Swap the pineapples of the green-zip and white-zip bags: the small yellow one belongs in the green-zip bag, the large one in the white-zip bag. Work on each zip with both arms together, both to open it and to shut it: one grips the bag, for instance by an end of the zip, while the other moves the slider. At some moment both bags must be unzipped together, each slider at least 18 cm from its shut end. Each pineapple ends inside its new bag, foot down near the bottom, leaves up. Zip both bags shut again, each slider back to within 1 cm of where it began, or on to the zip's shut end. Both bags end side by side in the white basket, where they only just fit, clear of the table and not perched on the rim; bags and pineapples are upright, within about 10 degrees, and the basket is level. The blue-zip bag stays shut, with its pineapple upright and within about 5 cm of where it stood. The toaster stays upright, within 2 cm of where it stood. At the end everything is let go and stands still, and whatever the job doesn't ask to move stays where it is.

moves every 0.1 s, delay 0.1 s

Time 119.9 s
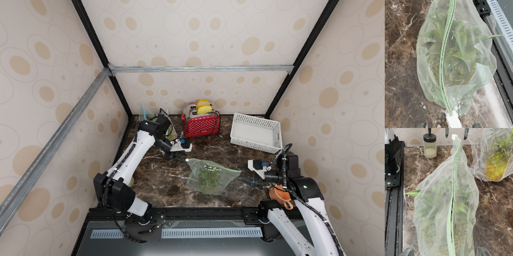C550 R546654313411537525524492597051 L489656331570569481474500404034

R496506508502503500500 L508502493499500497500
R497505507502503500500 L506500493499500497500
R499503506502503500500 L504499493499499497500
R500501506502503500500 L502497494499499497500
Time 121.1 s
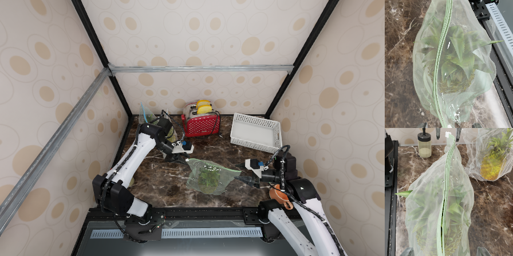C550 R545655315411537528527491596051 L491657330572567481474500404034

hold
R500500499500500500460 L499501500500500500474
R500500499500500500460 L499501500500500500474
R500500499500500500468 L500500500500500500487
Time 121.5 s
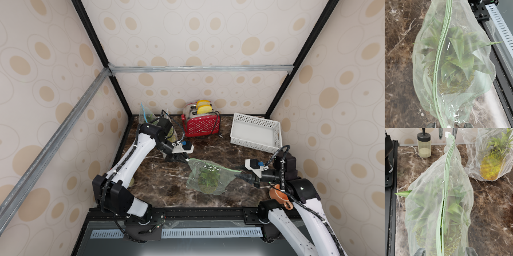C550 R545655315411536528527491596023 L491657330572567481474500404015

R500500500500500500486
R501500502500501499487
R501501502500501499487
R501501502
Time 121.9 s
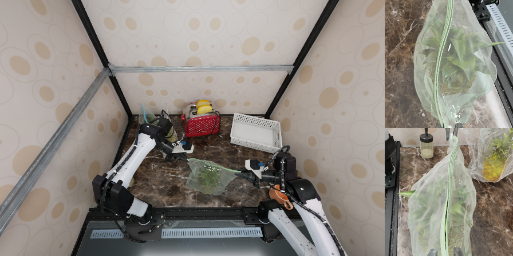C550 R545655314411536527525491596013 L491657330572567481474501404008

R501500502
R501500502
R501500502
hold
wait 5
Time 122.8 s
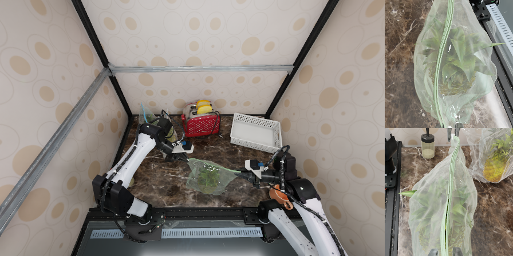C550 R544655314410536526524491597013 L491657330572567481474501404008

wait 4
L507500497
L515499495
L529498492
L538497490
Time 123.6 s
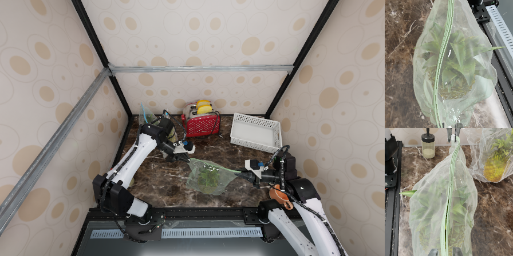C550 R544655314410536526524491597013 L494657329572567480473501404008

L532497492
L533497492
L536497491
L533497492
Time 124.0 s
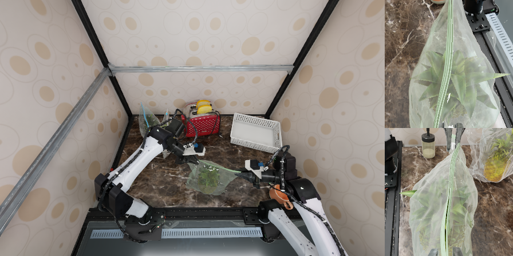C550 R545655314410536526524491597013 L504656326571567480472501404008

L536496492
R501500502 L540496491
R501500502 L536496492
R501500502 L540495492
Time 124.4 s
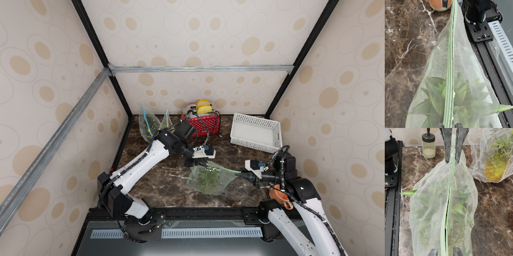C550 R545655314410536526524491597013 L514655323571568481474501404008

R501500502 L542495491
L539495491
L536495491
L532496492499500498500
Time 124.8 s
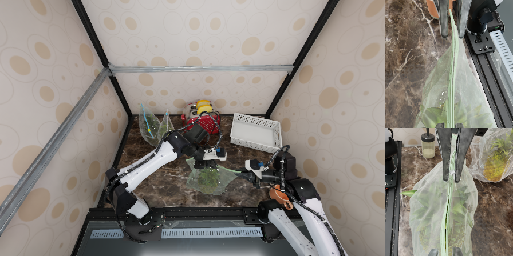C550 R545655314411536526525491597013 L524655321571568482474501403008

L531495492
L528495492
L525496493
L522496494
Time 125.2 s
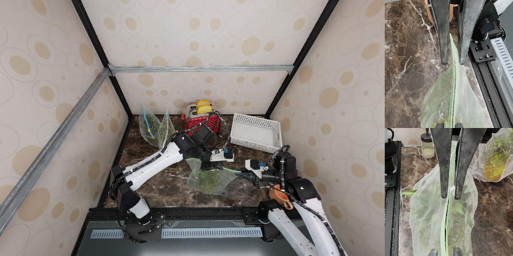C550 R545655314411536526525492597013 L531654319571568482474501403008

L520496494
L520496494
L520496494500501497500
L519496495
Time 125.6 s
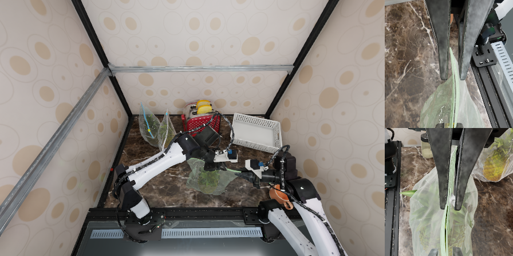C550 R545655314411536526525492596013 L534654318571568482475500403008

L518496495
L516496495
L514496496
L512496496
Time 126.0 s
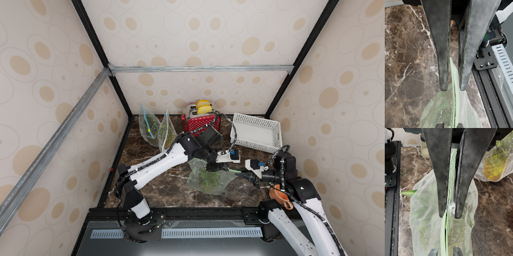C550 R545655314411536526525492596013 L536654318571568482475500403008

L511496496
L511496496
L511496496
L510496497
L507497497
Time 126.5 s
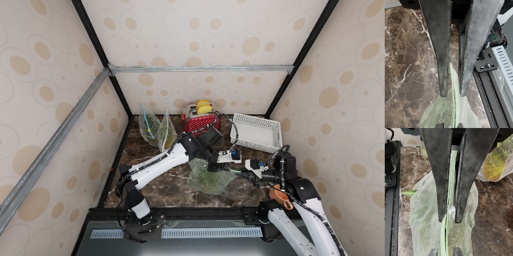C550 R545655314411536527525492596013 L537654317571568482475500403008

L504497498
L502497498
L501498498
L501498498
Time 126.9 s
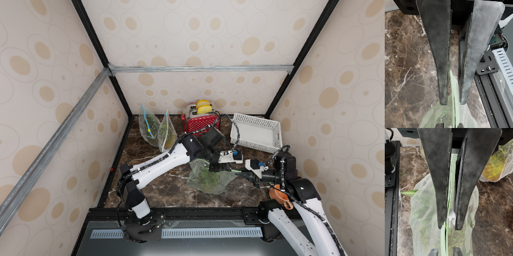C550 R545655314411536527525491596012 L539654317572567482475501403008

L500498498
L500498498
L500498499
L500498499
L500498499
L500498499
L500498498
L500498499
R499500499500500500533 L500498499499501499527
R499500499500500500533 L500498499499501499527
R511482492495504503524 L491478504500500500514
R521463481489505506500 L480459516503496502500
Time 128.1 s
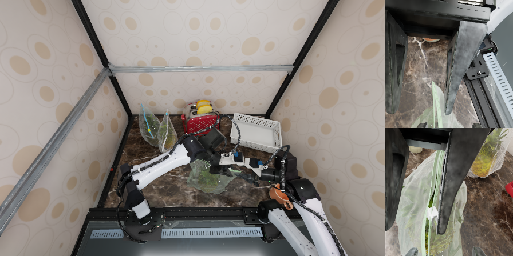C550 R547655318414539534531487594044 L540652313572565476470498405034

R523453489489505508500 L471450522504492501500
R512456492488498510500 L463460528503489504500
R495474507488489512500 L452491540501477507500
R487480523491486513500 L445505550502467506500
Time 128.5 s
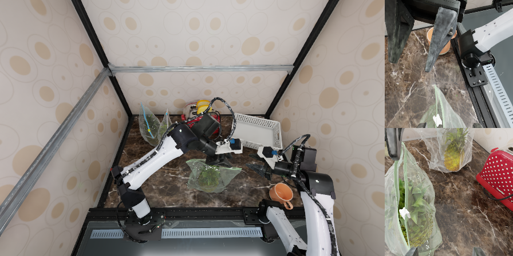C550 R558643324422541547548490587044 L534633317577560481475501403035

R484478537496486512500 L441512558503459504500
R484472546500487512500 L442508566506455502500
R485467551502489512500 L445503573508452500500
R485467551503489512500 L446505577508451500500
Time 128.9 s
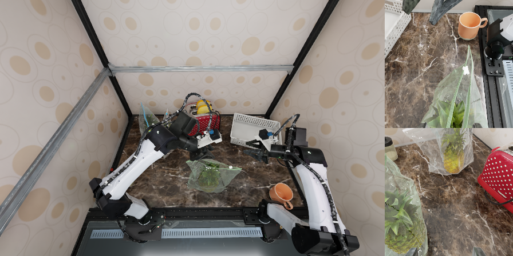C550 R558641341419543540543498590044 L516633328579562504507499400035

R485466549503489512500 L444506578507450500500
R484466549502488512500 L441504578507449499500
R484468549501488512500 L438502577508449499500
R483469548500487512500 L435500575508448499500
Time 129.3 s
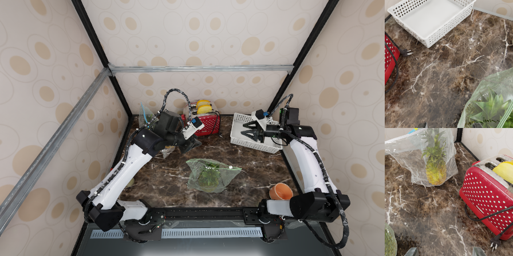C550 R558635363417539540541495591044 L501634345571560537547499412035

R483476525499488512500 L432499574508448499500
R483482502497489511500 L430499572508448499500
R483487483496489510500 L427499571508447499500
R483486480496490510500 L425498569508447499500
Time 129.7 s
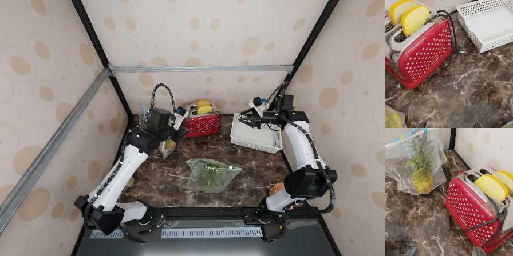C550 R558632378416537539540493592044 L486634362551556565579499438035

R484487480496490510500 L424500570507446499500
R484488481496490510500 L422502569506446500500
R486488482496491509500 L438499551506458501500
R490489486497493507500 L454492532508470502500
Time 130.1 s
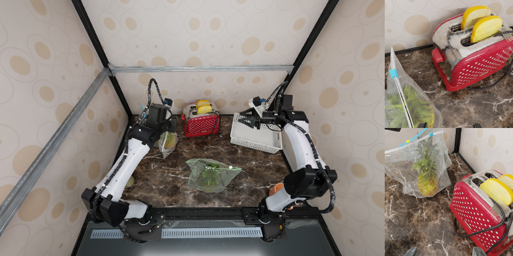C550 R556631376413535536537496593044 L470636379522556580597497475035

R494491489499495506500 L467488517508480502500
R496494493500496504500 L472488513508484503500
R498497496500498503500 L474490512506486504500
R499499498 L475491511506487504500
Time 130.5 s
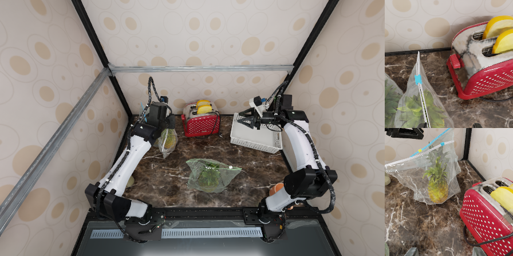C550 R554628373410531531532500595044 L466636383514554583599496486035

L478492509505489504500
L482495507504491504500
L488498504502494503500
L492500502501496502500
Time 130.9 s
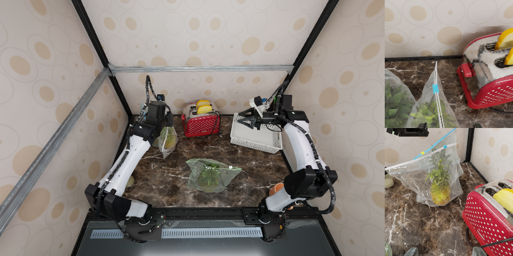C550 R554628372409530530531501595044 L462633385506550586600498494035

R501501502 L495502501
L498503500
L500504500
L501504500
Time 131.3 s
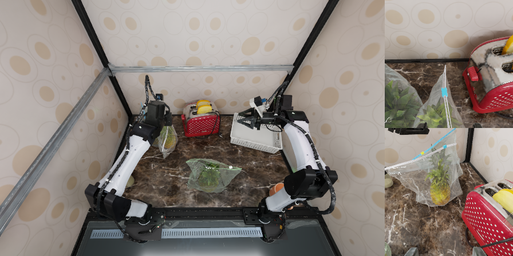C550 R554628373409530530531500595044 L460633385503549587600499497035

L501504500
L501504500
L501504500
L501504500
L501504500
L502504499
L502503500
L502502500
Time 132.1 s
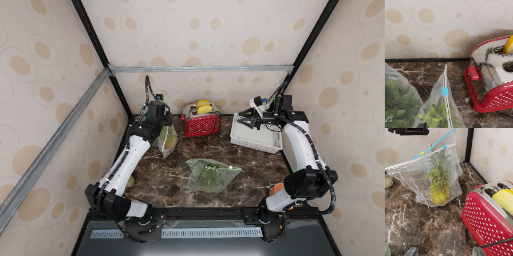C550 R554628373409530530531500595044 L460633385503549587600500497035

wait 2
L500511511
L498520521
L498522523
L498519523
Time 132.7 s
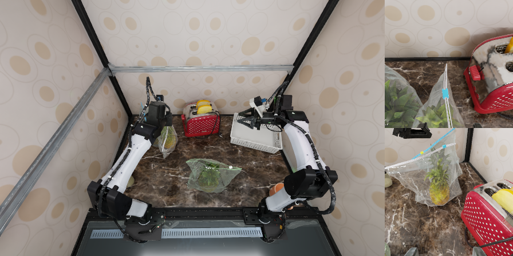C550 R554628373410530530532500595044 L459638389502551586600499498035

L500511520
L500506519504501500500
L500505516503500501500
L500505514
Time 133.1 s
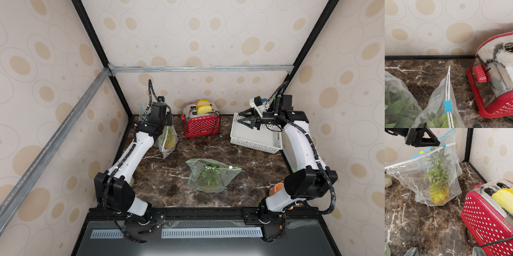C550 R554628373410530530532500595044 L459644395502551586600499498035

L500504512
L499503510
L499504509
L499504508
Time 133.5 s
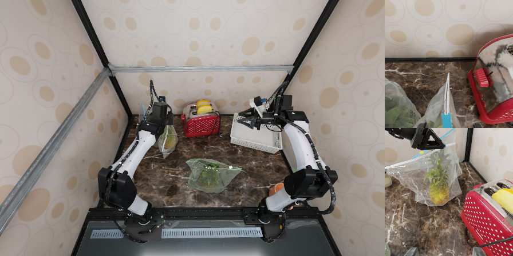C550 R554628373410530530532500595044 L459647398502551586600500498035

L500504508
L500504508
L500502506
L499501503
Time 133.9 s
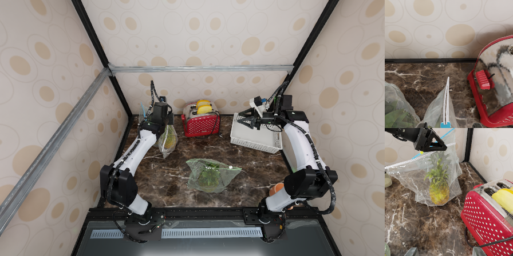C550 R554628373410530530532500595044 L459648400502550586600500498035

L499499502
L499499501
L499498501
L499499501
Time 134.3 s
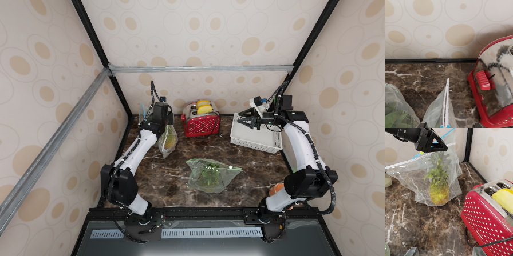C550 R554628373410530530532500595044 L459649400502550586600500498035

hold
hold
L500500500500500500465
L500500500500500500465
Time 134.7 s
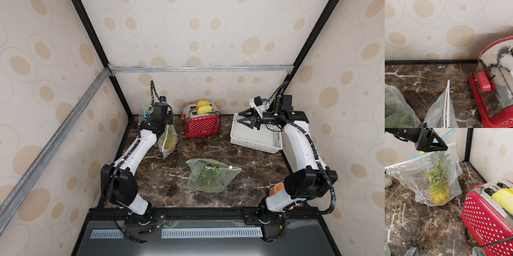C550 R554628373410530530532500595044 L459648401502550587600500498024

L500500500500500500487
L500500500500500500494
L500500500500500500494
L500500500500500500494
L503490496
L506480491
L513478482500507500494
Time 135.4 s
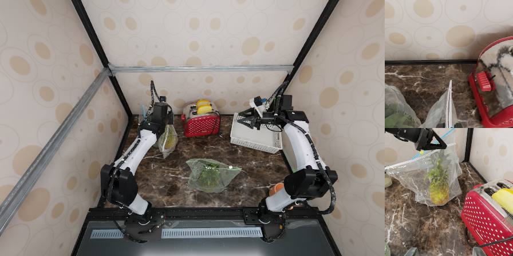C550 R554628373410530530532500595044 L459648401502550587600500498007

L518477474500514499494
L523478466502521499494
L527479460503525499494
L530481460503527499494
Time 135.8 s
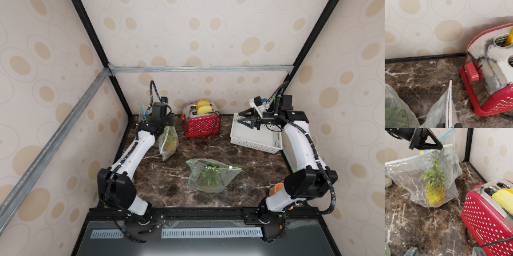C550 R554628373410530530532500595044 L463647395512552584599500486007

L532483463503528500494
L535485467503529500494
L537488467503529500494
L539487470503529499494
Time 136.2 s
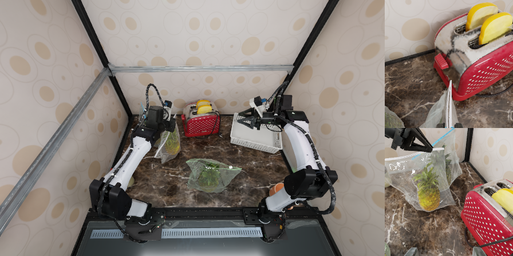C550 R554628373410530530532500595044 L470645386532552579593500462007

L541486471503530499494
L543485474503530499494
L544484477504530499494
L546482481504530498494
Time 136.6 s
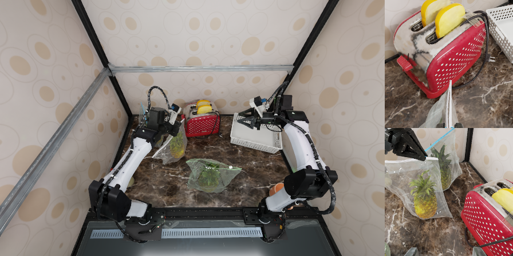C550 R554628373410530530532500595044 L481646379552553567580499439007

L546482484504530498494
L547483485504530498494
L548483484504530498494
L548483483504530497494
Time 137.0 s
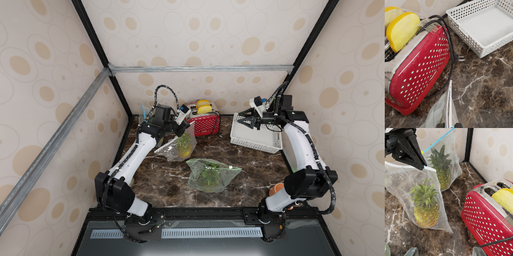C550 R554628373410530530532500595044 L492646377566553553563499423007

L548483482503530497494
R491509499500493500508 L548484482503530497494
R483517498500487500508 L549484482502530497494
R476524498500481500500 L547485481502530498494
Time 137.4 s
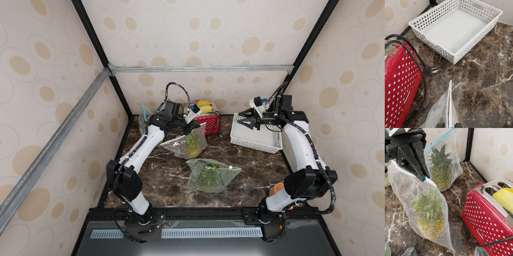C550 R553629373409531529530500595049 L507645375579552532537500407007

R474524497500480501500 L543487480501528498494
R480515495501484502500 L531489480501522498494
R483509492502485503500 L520494480500516498494
R484505492503486503500 L512496482499512498494
